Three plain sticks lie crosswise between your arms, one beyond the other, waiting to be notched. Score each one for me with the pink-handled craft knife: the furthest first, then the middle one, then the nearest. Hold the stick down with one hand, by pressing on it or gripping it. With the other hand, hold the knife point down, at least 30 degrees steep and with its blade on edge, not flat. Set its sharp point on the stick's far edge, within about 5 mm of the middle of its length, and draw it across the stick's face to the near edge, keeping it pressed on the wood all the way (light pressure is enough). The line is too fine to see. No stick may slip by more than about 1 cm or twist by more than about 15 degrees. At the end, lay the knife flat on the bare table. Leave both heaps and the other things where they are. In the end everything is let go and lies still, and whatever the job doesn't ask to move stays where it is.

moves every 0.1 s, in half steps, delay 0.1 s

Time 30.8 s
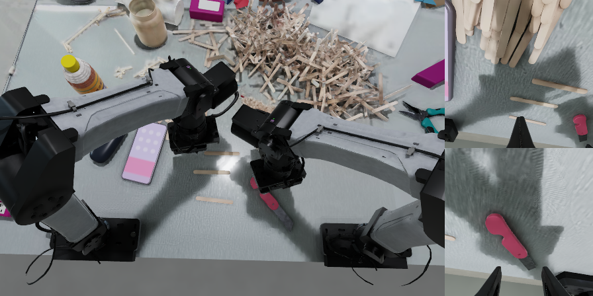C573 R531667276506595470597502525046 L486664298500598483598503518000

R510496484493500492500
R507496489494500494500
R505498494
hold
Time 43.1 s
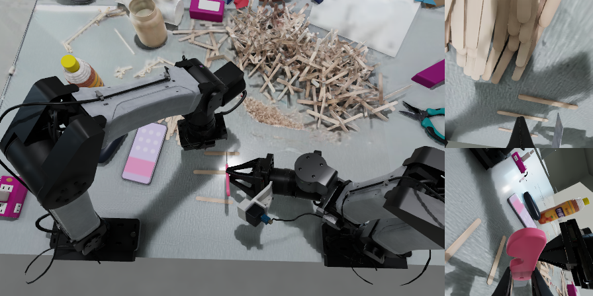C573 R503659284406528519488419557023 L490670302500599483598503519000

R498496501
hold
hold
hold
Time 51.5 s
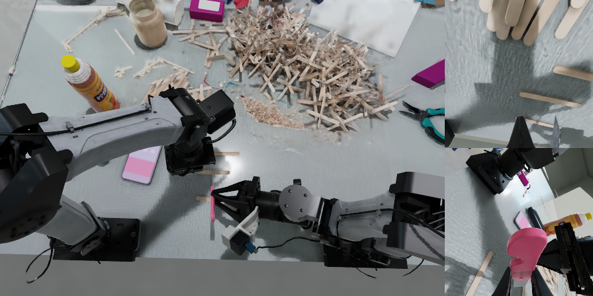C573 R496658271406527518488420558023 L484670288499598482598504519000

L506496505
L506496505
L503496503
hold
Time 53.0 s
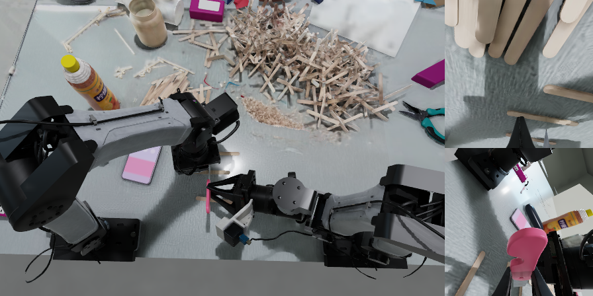C573 R493658275406528520489420559023 L486677290501599483598502520000

R503518495500496494490 L472536483496502514500
R503518495500496494490 L468534483496502514500
R503520495500496494490 L464536479495502516500
R503518497498498494490 L459540477493502519500
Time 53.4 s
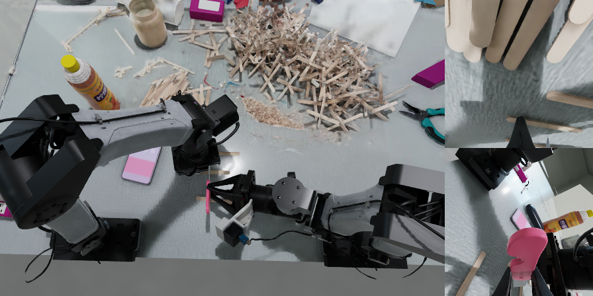C573 R493659275406529519488420559023 L486678290501599483598503520000

R501512498 L455542476494502521500
R501504498 L450546473492504523500
R502504499 L446550473493504525500
L446550473493504525500
R502506499499500498490 L443552471491504526500
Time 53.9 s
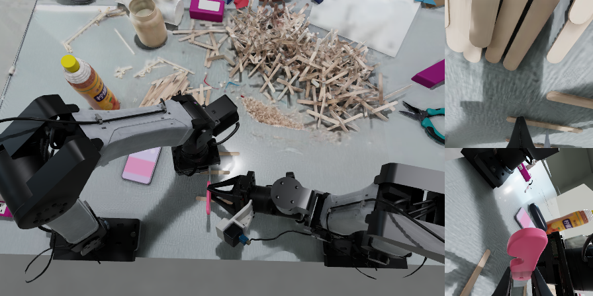C573 R493661274407530519486421559023 L486678290501599483598503520000

R500506500 L441554470492504528500
R500506500499500498490 L441554470492504528500
R500504500 L441554470492504528500
L441552472492504528500
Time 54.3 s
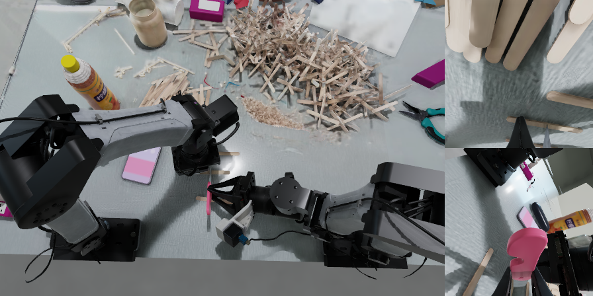C573 R494662274407531518485421560023 L486678290501598483598503520000

L441552472492504528500
L441552470492504528500
L441554470492504528500
L441554470492504528500
L441552472492504528500
L441552472492504528500
L441554470492504528500
R500502500 L441554470492504528500
R502504499499500498490 L441554470492504528500
R504512499498500494490 L441552472492504528500
R508520498495500491490 L441552470492504528500
R509522495495500491490 L441554470492504528500
R510526493495500489490 L441554470492504528500
R509524489495500489490 L441552470492504528500
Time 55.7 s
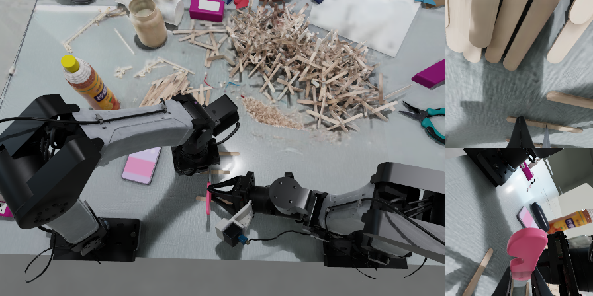C573 R493662274407531518485421560023 L486678290500598483598503520000

R509524487495500489490 L441552472492504528500
R509524487495502489490 L441552472492504528500
R508524485495502489490 L441554470492504528500
R509524483495500489490 L441554470492504528500
R509524481493500490490 L441554470492504528500
R508524479493500490490 L441552472491504526500
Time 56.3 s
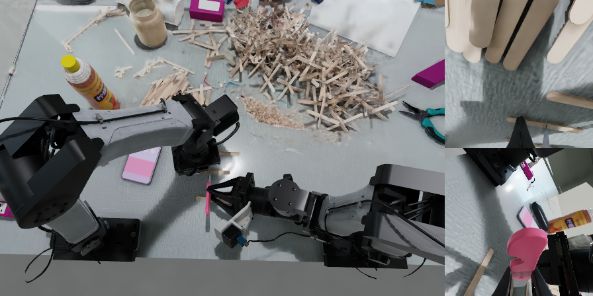C573 R493662274407532520485421559023 L486678290500598483598503520000

R509524476493500490490 L441552472491504526500
R509522476493498492490 L443552471491504526500
R511522476493498492490 L443552471493504525500
R509514476494498495490 L446550473493504525500
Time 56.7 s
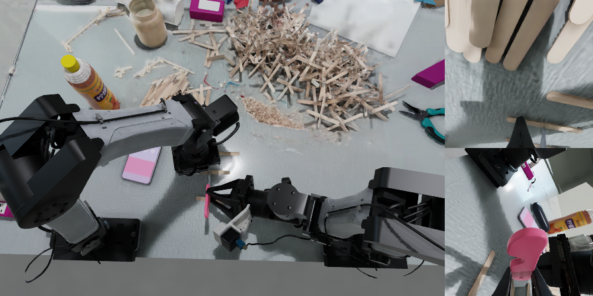C573 R493662273407532520485420558023 L486678290500598483598503520000

R509506476495498497490 L448548474492504523500
R511488476497500505490 L463532482495502516500
R513468479499500511490 L477520486497502509500
R514446479501502518490 L487508491497502505500
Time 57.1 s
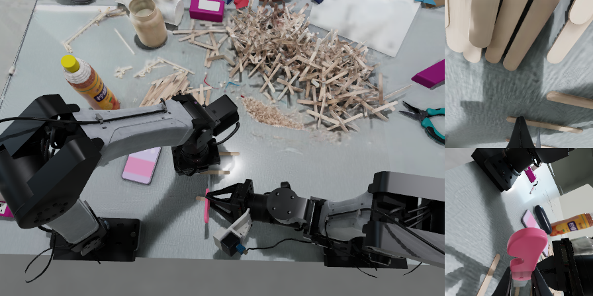C573 R493662269407532518484421559023 L486678290500598483598503520000

R514430479503502524490 L497496497500502500500
R513442469500506521490 L494480495
R514456462499508517490 L491464497
R514472456495514512490 L485446486
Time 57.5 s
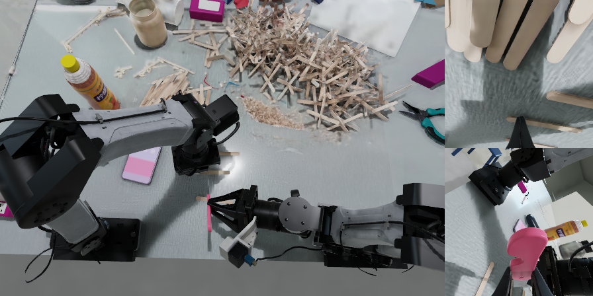C573 R494653263404523517490419558023 L486677290500598482598504520000

R516482455492518509490 L480432477500506500500
R515486460492522507490 L478440448500510500500
R517494468491524505490 L480456427499514502500
R517498488492524502490 L482476432497512505500
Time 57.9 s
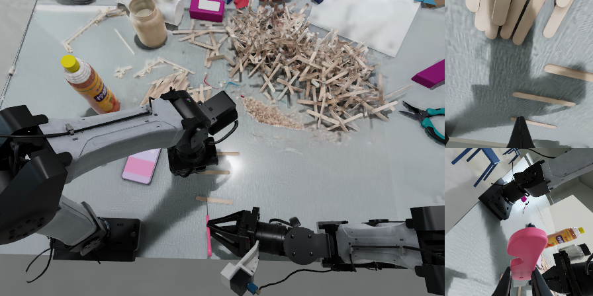C573 R494651252404521518494420559023 L486668286502599485599500516000

R516502504494522502490 L474490437496508507500
R512504513496518499490 L475494445496504507500
R509504508496514499490 L477494446497504505500
R507506502498510499490 L482490453
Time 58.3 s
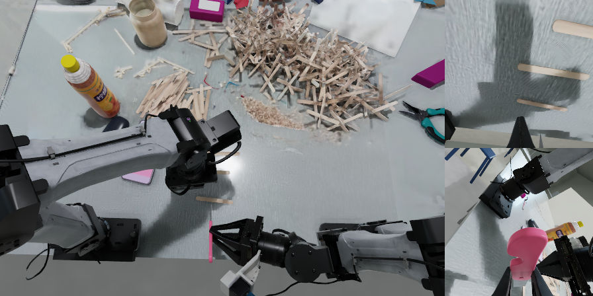C573 R495653252406522524497421561023 L485667277500599484599502511000

R505508503498508499490 L488498466
R502512506499506496490 L491506476499500504500
R500514508499506496490 L492512480
R500512508 L494514487
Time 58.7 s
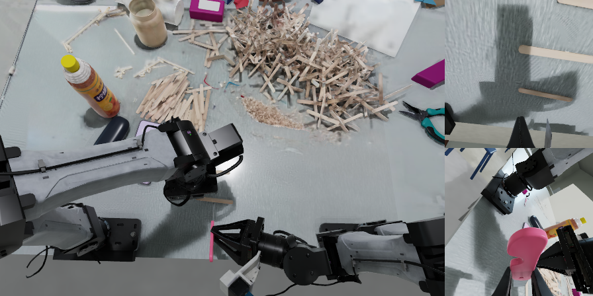C573 R496655252407525526496421561023 L485666273499599484600502510000

R498508507499504498490 L498518494
R498504507 L499522498
R496496507 L499522498
R496496507499504502490 L497516497
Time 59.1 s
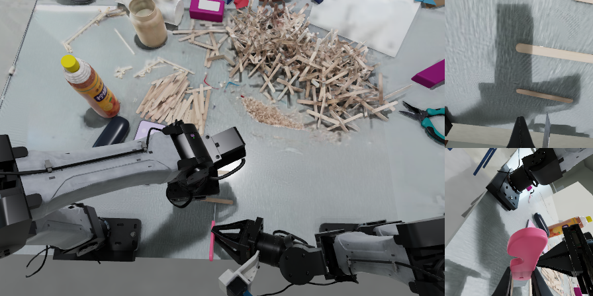C573 R496658252408528526493421560023 L486668273499599484599502510000

R495490506 L497512497
R495484504498502507490 L494510495
R497486503500502506490 L493510496
R499488502 L492508494
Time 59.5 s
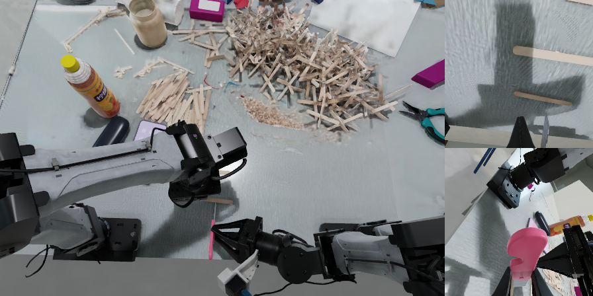C573 R496658253408529527493421560023 L487668274500599484599502510000

R499488502 L492508494
R499488502 L492508494
R499488502 L491506497
R499492502 L493504498
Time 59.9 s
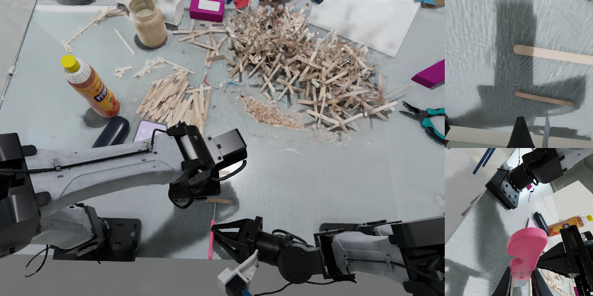C573 R495658253408527527494421561023 L486669273499599483599503510000

R499494502
R501496502
hold
hold
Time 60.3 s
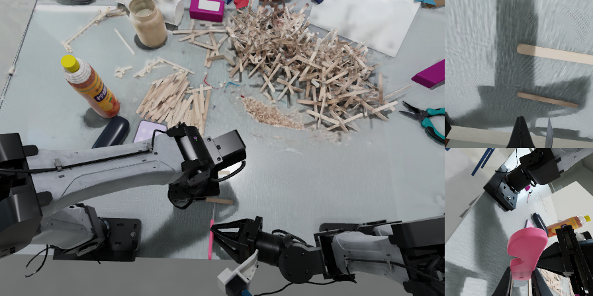C573 R495657253407526527495421561023 L486669273498599483599504510000

hold
hold
hold
R499504504 L502508499
R497508509499500496490 L506516500
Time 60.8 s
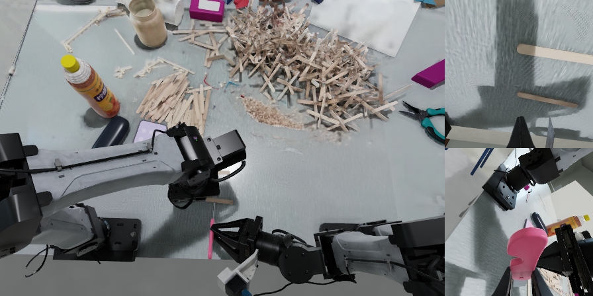C573 R495657253407526527496421561023 L486669273498599483599503510000

R494514514500500494490 L508530500
R490524516501498491490 L512540498
R488526510501496489490 L512540498
R491526505501494489490 L513534500
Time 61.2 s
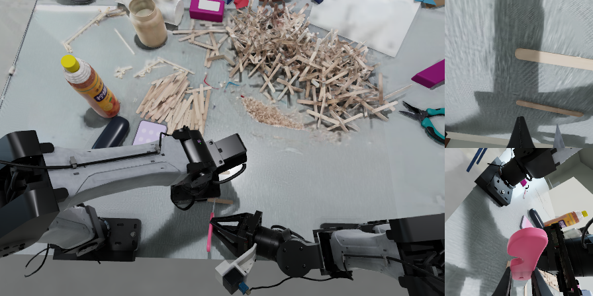C573 R495658257409528531496420560023 L486675272497598482599505509000

R493514498500492494490 L511526503
R496514493500492494490 L509522503
R497514490498494494490 L494524502501500504500
R498514492498494494490 L483526499500502508500
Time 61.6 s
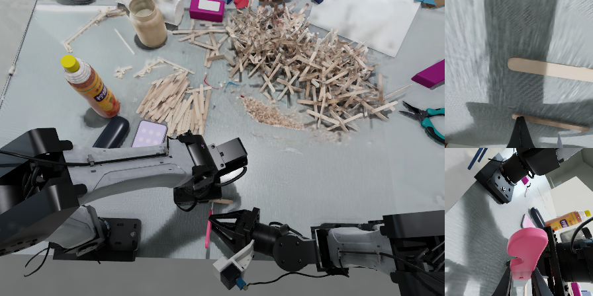C573 R494658258409528530495420560023 L487678272497598483599504510000

R498514492498496494490 L480526498499502511500
R498516492498496494490 L474532497500502513500
R498516494500496494490 L468534497500502515500
R501514496500498494490 L463538497500502519500
